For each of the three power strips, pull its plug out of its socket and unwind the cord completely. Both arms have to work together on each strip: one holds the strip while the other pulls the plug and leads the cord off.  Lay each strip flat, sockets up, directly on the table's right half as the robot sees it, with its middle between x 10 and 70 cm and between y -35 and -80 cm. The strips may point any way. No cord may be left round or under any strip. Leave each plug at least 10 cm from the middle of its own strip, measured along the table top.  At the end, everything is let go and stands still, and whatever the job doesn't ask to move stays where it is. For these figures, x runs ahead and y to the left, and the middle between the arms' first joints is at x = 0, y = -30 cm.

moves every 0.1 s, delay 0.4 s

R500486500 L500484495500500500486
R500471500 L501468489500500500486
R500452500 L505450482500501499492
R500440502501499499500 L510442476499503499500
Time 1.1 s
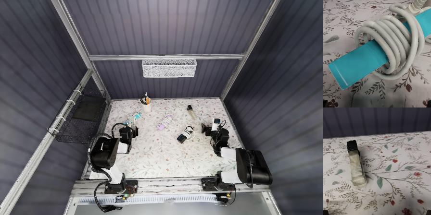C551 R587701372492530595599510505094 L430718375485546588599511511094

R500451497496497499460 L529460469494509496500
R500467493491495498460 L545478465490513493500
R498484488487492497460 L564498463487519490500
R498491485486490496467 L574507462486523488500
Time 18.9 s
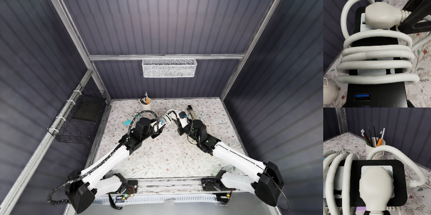C551 R519663357443528577579494561011 L497665351556547569556540427049

R497486498504498503490 L488520502496496508490
R497486498504498503490 L488520502496496508490
R497486498504498503490 L488520502496496508490
R497488499504499503490 L488521502496496508490
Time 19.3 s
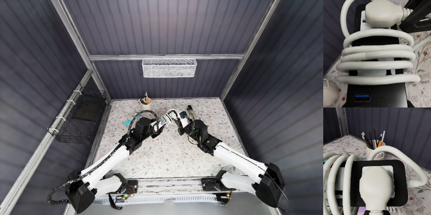C551 R519661356442527577579495561011 L498664351556546569556540428049

R497489499504499503490 L488521502496496508490
R497489499504499503490 L487522502495496509490
R497491499503499502490 L488522501495496509490
R497492499503499502490 L488523501495497509490
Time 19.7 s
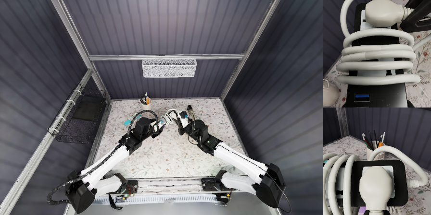C551 R519660356442526577579495561011 L498664351557545569556541428049

R498495499 L488525501495497509490
R498496499 L488526501494497509490
R498497499 L488526500494497509490
R498498500 L488526500494497509490
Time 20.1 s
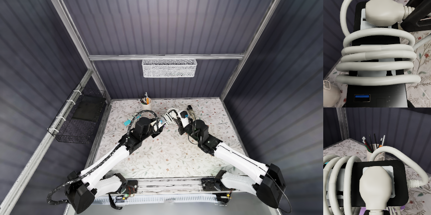C551 R519659356442524578579496561011 L498663351556544570557541428049

R498499500 L488526500494497509490
L488526500494497509490
L488527500494497509490
L488527500494498510490
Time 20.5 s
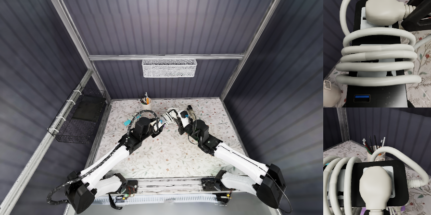C551 R519658356441523578579496561011 L497662351556544570557541429049

L489527500494498510490
L489527499494498510490
L489527499494498510490
L489527499494498510490
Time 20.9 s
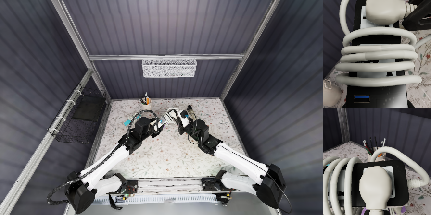C551 R519658356441522578579496561011 L497662351556544571558541429049

R500501500502501497490 L489527499494498510490
R500501501504503494490 L489527499494498510490
R500501501507505491490 L489527499494498510490
R501502501509507489490 L489527499494498510490
R502503502509508487490 L490526499494499509490
R503505503509509486490 L491526498494499509490
R504506504507508488490 L492524498494500508490
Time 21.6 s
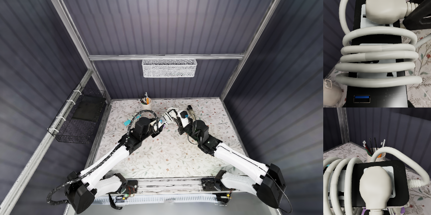C551 R518657356442521578579494561011 L497662352555544571558541430049

R505507505504506491490 L493524498494500508490
R506509506502505493490 L493524498494500508490
R506510507500505494490 L494523497495500508490
R506510507500505494490 L494522497495501508490
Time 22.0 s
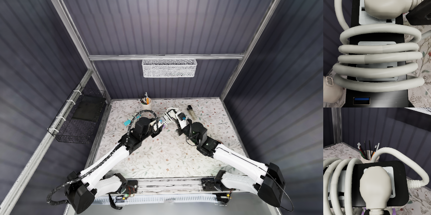C551 R517655355446518583581482556011 L496663352554545571558541430049

R506510507499505495490 L494522497495501507490
R506510507499505495490 L494522497495501507490
R506510507499504495490 L494522497495501507490
R506510506499504496490 L494521497495501507490
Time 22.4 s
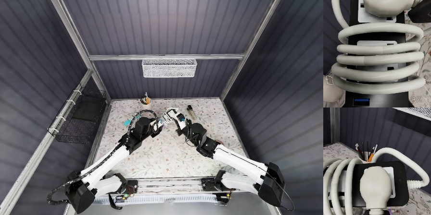C551 R517655354447516583581479555011 L496663352553545572559541430049

R506509505498504496490 L495520496495501507490
R506507504498503497490 L495518496496501507490
R506506504499503498490 L495517495496501506490
R505505503499503498490 L495516495496501506490
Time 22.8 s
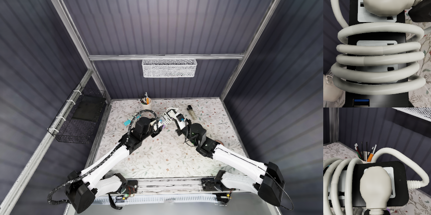C551 R517655355448517584581477555011 L496664352553546571559541430049

R504505502498502498490 L495516495496501506490
R504505502498502498490 L495516495496501506490
R504505502498502499490 L495516495497501506490
R504504502 L495515495497501506490
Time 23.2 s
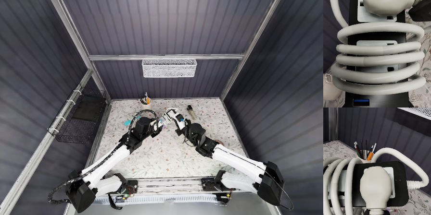C551 R517656355448517584580476554011 L496665353553547571559541430049

R504503502 L495514495497501506490
R504502502 L496513495497501506490
R504502502 L496514495497501506490
R504502502 L495513496497501506490
R504502502 L495513496497501506490
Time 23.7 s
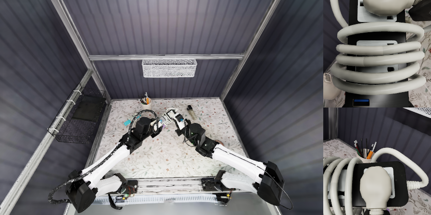C551 R517657355449518584580475555011 L496666353552547571559540430049

R504502502 L495513496497501506490
R504502502 L495513496497501506490
R504502502 L496513496497501506490
R504502502 L495513496497501506490
R504501502 L495513496498501506490
R503501502 L495513496498501506490
R503501502 L495513496498501506490
R503505503497501502490 L495512496498501506490
R503508505494499503490 L495512496498501506490
R502513507489497506490 L495512496498501506490
R502517508485495509490 L495512495498501506490
R501520509482494511490 L496509495499502505490
R502521511480494512490 L497506495500503505490
R502523512479494512490 L498503494501504504490
R502523512479496511490 L500499494501504503490
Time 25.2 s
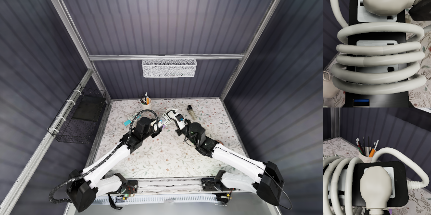C551 R517658356446521582579479558011 L495667353551549571559540430049

R504520511482498508490 L502496493502505502490
R505519511483500507490 L504493493503506501490
R507519512484501505490 L506490493504507501490
R507520513484501505490 L507489494505507500490
